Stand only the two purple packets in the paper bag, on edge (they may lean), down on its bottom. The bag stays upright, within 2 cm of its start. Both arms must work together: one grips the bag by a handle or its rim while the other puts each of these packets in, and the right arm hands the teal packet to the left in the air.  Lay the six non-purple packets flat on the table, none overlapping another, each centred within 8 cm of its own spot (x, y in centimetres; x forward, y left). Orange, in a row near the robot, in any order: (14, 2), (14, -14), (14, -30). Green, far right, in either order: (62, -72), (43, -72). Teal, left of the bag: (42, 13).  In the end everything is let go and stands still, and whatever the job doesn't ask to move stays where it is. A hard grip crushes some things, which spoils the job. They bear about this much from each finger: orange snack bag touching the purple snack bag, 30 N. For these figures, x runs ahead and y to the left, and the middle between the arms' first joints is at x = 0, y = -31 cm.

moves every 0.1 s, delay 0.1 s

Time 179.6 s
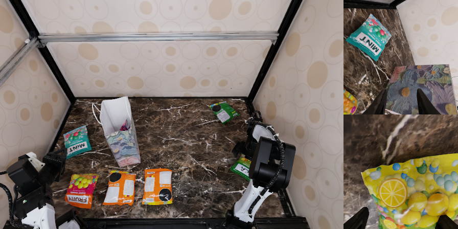C549 R592716358507599493578490438087 L392671345498542591534415540041

R500507497499500500492
R499507498500500501492
R499506498500500501492
R498506498500500501492
R498506498500500501492
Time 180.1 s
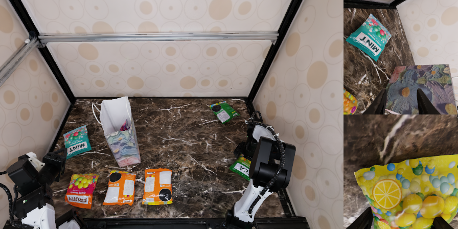C549 R592716358508599492578489438073 L392671345498542591534415540041

R498506498500500501492
R498506498500500501492
R498505498500500501492
R498504497499500501492
R499504497499500500495
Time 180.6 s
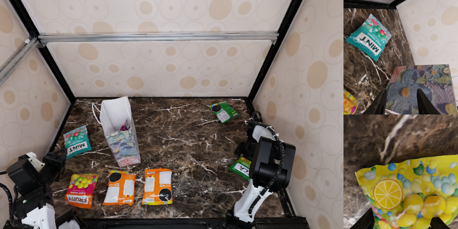C549 R592716358508599493578490438068 L392671345498542591534415540041

R499504497499500500506
R499504497
R499504497
R499504497
R498504497
R498504497
R499504497
R498482497
R498460497
R498439499
R498423502
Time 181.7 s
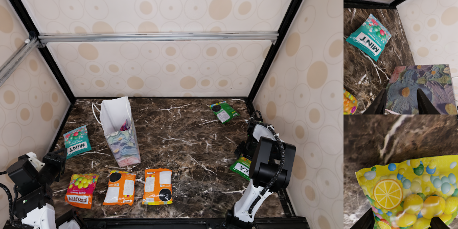C549 R592713358507599491578489438068 L392671345498542591534415540041

R495434514502497500500
R491454521500495500500
R486473528497492501500
R487489518495494502500
R489494521496494501500
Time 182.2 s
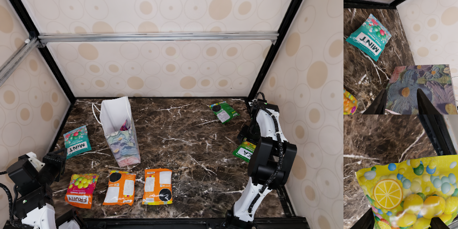C549 R592695369509600496580491441068 L392671345498542591534415540041

R490491524498493500500
R490488537500492500500
R490489531501493499500
R491501525499493500500
R492511520498493500500
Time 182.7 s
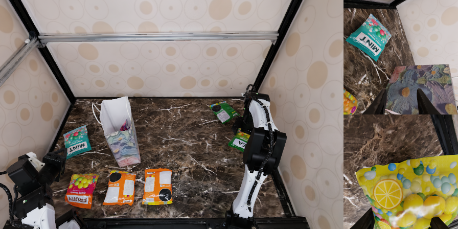C549 R589696382508600495584490447068 L392671345498542591534415540041

R493516523499493500500
R494524517500494500500
R497528512502496499500
R499527507503497499500
R499529506502498499500
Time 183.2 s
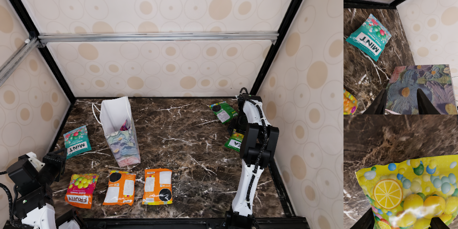C549 R587708386508599492587489451068 L392671345498542591534415540041

R500528508503498499500
R500518508503498499500
R500507507503498499500
R500500506503498499500
R500500505502498499500
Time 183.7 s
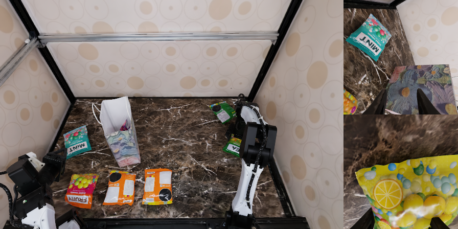C549 R587716386508599492587489452068 L392671345498542591534415540041

R500500505502498499500
R500499505502498499500
R500499505502498499500
R500500505502498499526
R499500505502499500526
R499499502501499500516
R499498498
R499498497
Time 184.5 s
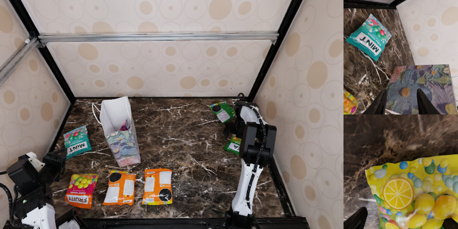C549 R587717388509599495588490453093 L392671345498542591534415540041

R499498497
R498475497
R497452498
R495432498
R493423495
R479433480504496502500
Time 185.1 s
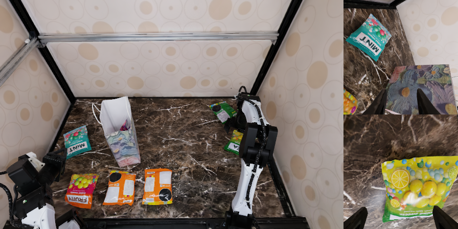C549 R587705392509600498588491454093 L392671345498542591534415540041

R467444468508491502500
R457453460512487503500
R455452470519485502500
R458455481524485502500
R460460485525485501500
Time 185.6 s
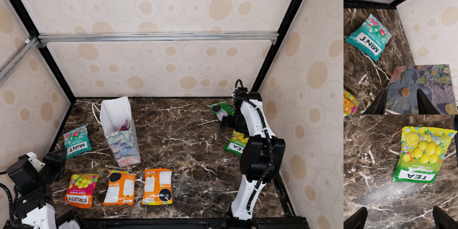C549 R573686378508599508594496466093 L392671345498542591534415540041

R461463486525485500500
R461464487525484500500
R461463487525484499500
R463462488525485499500
R464463487525485498500
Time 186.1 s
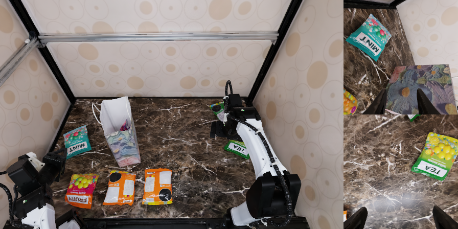C549 R557674368503594535599502488093 L392671345498542591534415540041

R466463487525486497500
R479472495519491497500
R492480504513497498500
R501488510508501499500
R503493510506502500500
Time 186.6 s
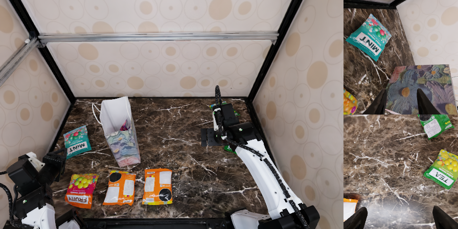C549 R545665361497585552600500506093 L392671345498542591534415540041

R502493509505502500500
R502493509505502500500
R502494508504502500500
R501495506503501501500
R501496504
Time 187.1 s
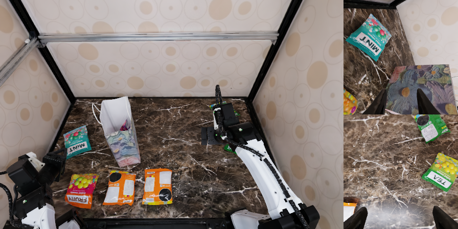C549 R546664363498583555600499505093 L392671345498542591534415540041

R500497502
R499498501
R499498500
hold
hold
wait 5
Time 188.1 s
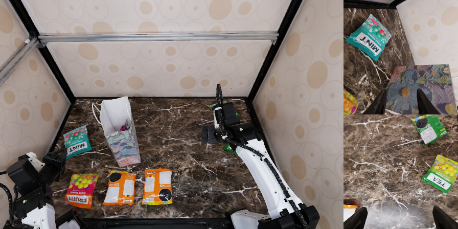C549 R546663364498583556600500504093 L392671345498542591534415540041

hold
hold
hold
hold
hold
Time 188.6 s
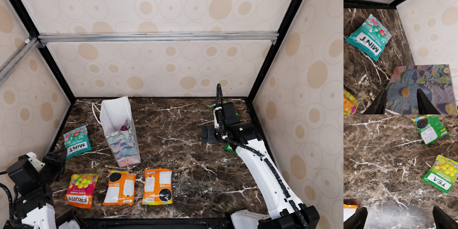C549 R546663364498583556600500504093 L392671345498542591534415540041

hold
hold
hold
hold
hold
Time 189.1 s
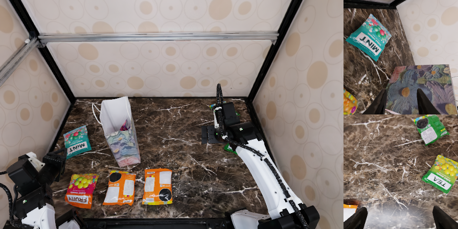C549 R546663364498583556600500504093 L392671345498542591534415540041

hold
hold
hold
hold
hold
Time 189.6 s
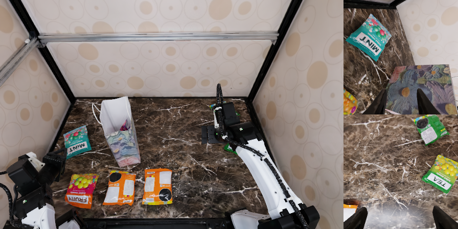C549 R546663364498583556600500504093 L392671345498542591534415540041

done
